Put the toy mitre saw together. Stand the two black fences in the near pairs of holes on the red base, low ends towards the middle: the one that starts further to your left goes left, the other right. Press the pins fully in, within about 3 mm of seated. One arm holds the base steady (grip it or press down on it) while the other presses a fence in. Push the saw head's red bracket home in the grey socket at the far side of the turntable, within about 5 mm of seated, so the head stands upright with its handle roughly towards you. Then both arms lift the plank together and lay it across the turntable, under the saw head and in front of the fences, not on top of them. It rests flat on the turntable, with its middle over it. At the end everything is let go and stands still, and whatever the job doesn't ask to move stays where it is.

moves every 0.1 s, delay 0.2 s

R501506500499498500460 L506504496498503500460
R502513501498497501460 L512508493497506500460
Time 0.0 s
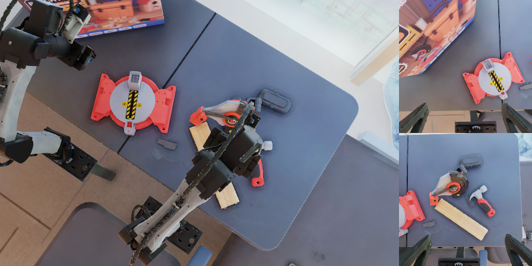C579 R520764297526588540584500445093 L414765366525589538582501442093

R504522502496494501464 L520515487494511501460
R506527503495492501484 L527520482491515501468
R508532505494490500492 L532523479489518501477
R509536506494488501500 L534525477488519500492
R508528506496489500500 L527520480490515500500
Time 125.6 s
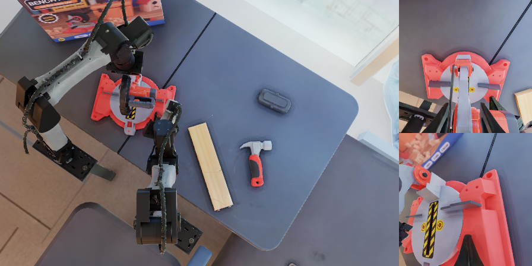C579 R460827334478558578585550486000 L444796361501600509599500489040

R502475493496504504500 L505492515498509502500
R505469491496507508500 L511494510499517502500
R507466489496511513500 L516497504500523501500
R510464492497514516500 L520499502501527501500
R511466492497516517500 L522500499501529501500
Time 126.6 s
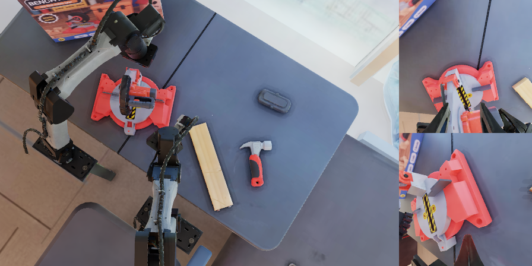C579 R466823318481574565564559450000 L456790367509599513587499450040

R508467492500515519500 L530500503503530498500
R507467492500514519500 L530501502504530497500
R508468492499514519500 L529501500504530497500
R508468492499514518500 L529502499503530497500
R508469491500514518500 L529503498503530497500
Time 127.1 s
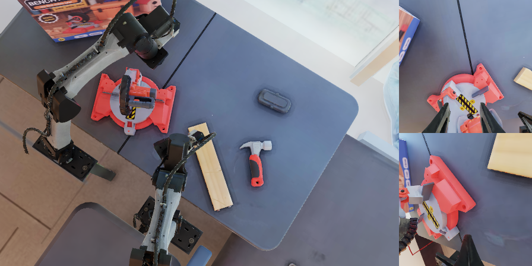C579 R470820309479578559537562431000 L465790367516598514566500424040

R509470490500515517500 L529505497503531497500
R510472489500515516500 L527507493502531497500
R511472490500515515500 L527507492502531497500
R513474489500516514500 L526508490501531497500
R515475489500516513500 L525509488501531497500
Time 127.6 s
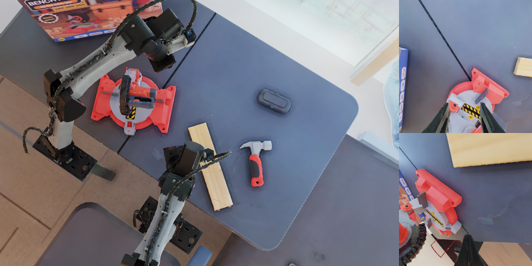C579 R474817301476581553506556418000 L473791365523597511537502407040

R516477489500516511500 L523512485501531497500
R517478489500516510500 L522513483500531497500
R519480489500517508500 L520518479499531497500
R521482488499518507500 L518521477498531498500
R524483488499518505500 L516524475498531499500
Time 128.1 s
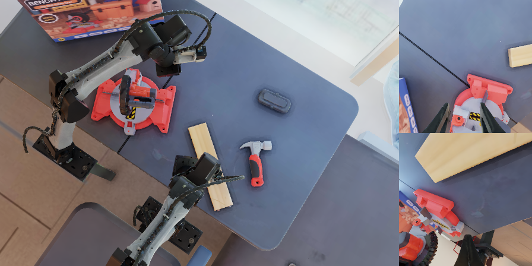C579 R481816292476583550475544414000 L480793360528596505504504400040

R525485488498518504500 L517521474498531498500
R527487488498518503500 L516522473498531498500
R529489488497518501500 L516523473497531498500
R532490487496518499500 L515524472497531499500
R533491486495518498500 L514525472497531499500
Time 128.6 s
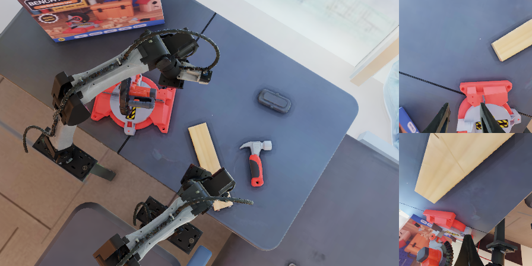C579 R489816284478586546447529420000 L484799350528596495469504405040

R535491485495519498500 L513526471496531499500
R536492484494520498500 L513526471496531499500
R536492483493520498500 L513525471496531499500
R537493483493520498500 L512525471496531500500
R537494482492521498500 L511525470496530500500
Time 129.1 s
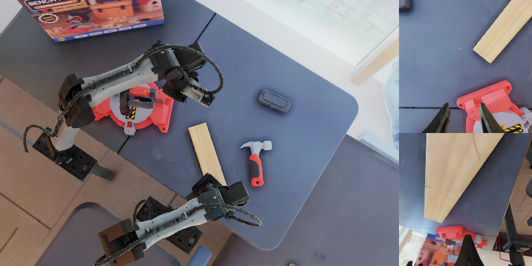C579 R498818276482590539427514433000 L489806341525596485439504421040

R537495481492521497500 L511524470496530500500
R538497480491522497500 L512522471496530499500
R539498480491522497500 L512521471496530498500
R533496486494516495500 L509515479495522498500
R531499491496512493500 L507516482495519499500
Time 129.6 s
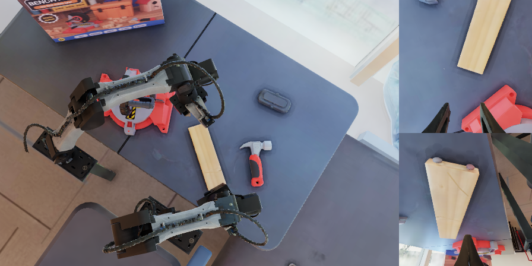C579 R506821268483594530412499453000 L493814331518596477416503446040

R529500494497510492500 L506516485495516499500
R529502494498509492500 L506517485496516499500
R527503495498508492500 L505517484496514500500
R524499497499506491500 L505513487495511500500
R521499499500504492500 L503513491495507500500
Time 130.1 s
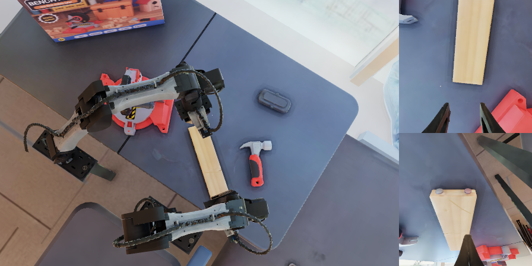C579 R510825265483595526407493464000 L495819327514595474407503463040

R518499499501503492500 L503513494495505500500
R516500500501503493500 L502514494496504500500
R515500500501503493500 L501516494495503501500
R515500500501502493500 L499519493495503502500
R515499500501502493500 L498518493495503502500
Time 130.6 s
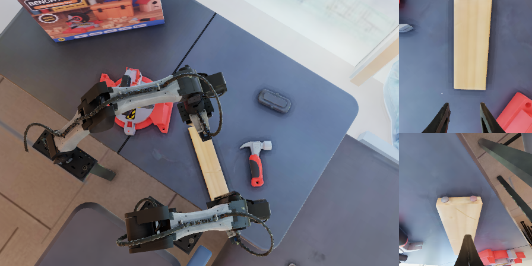C579 R512826264485596525406494466000 L496821326514595473406505467040

R514498501501502493500 L498516493495503502500
R514496501502502493500 L498513493495502502500
R514496501502502493500 L498511493495502502500
R514495501502501493500 L497511493495502503500
R514495501502501493500 L497510493495502503500
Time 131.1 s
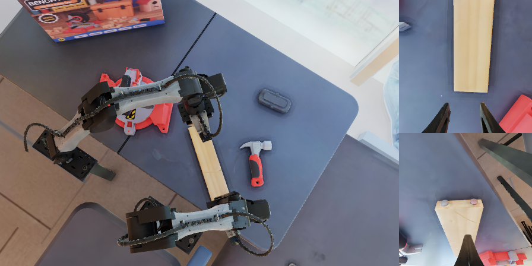C579 R512828264485596525406494466000 L497823326515595473406506467040

R513495501502501493500 L497509494495502502500
R510495501501501494500 L497505495497502502500
R507495501501500496500 L498500497
R504496501 L498500499
R503498501 L499499500
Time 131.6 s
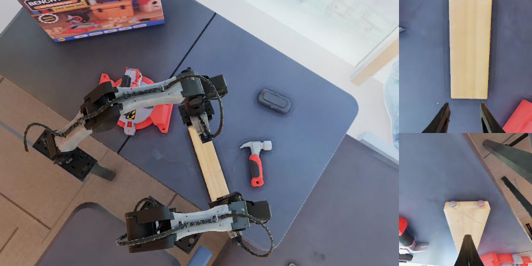C579 R515827264490596526405499468000 L496826324513594469405503469040

R503498501
R502498500 L501498501
R502498500 L502497501
L502498501
L502498501
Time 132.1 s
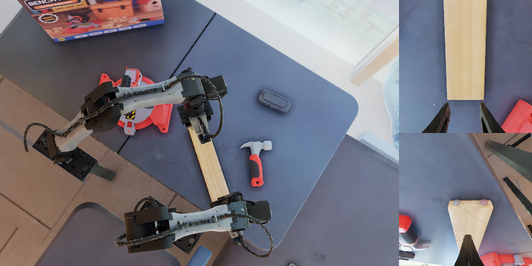C579 R516826264491596526405500468000 L495826324511594469405501469040

L501499501
R498501500 L501499501
R498501500
R498501500
R498501500
R498501500
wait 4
R498502499500500501540 L501500500500500499540
R497504499500500501540 L501502500500500499540
R497505498500500501540 L500503499500500499530
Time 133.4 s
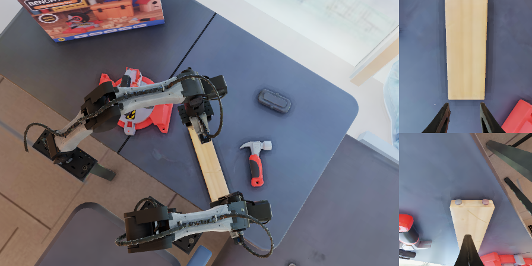C579 R516826264492596526405501468013 L496826324511594469405501469058

R497506498500500500540 L499505499500500500510
R497508497500500500540 L497507497500500501505
R497508497500499500523 L496508497
R499508498500499499507 L495509496
R500507498 L495508497
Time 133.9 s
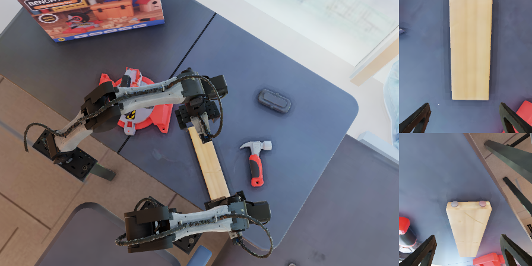C579 R515827263490596526405499468086 L497827324513594469405503470088

R500508498 L495509497
R500508497 L495509497
R501512498 L495513497
R501515499 L495515498
R502516499 L495516498
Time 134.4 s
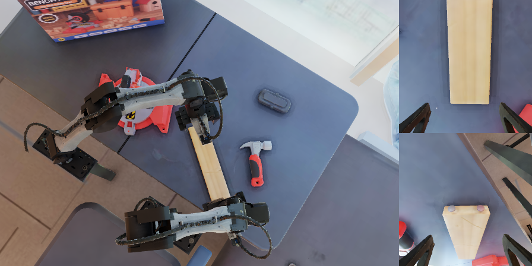C579 R514829263490596526405499468087 L497829323513594469405504470088

R503514500 L496516499
R504510500 L496514499
R504510500 L496515499
R503511500 L496516499
R502513499 L495518498499500503500
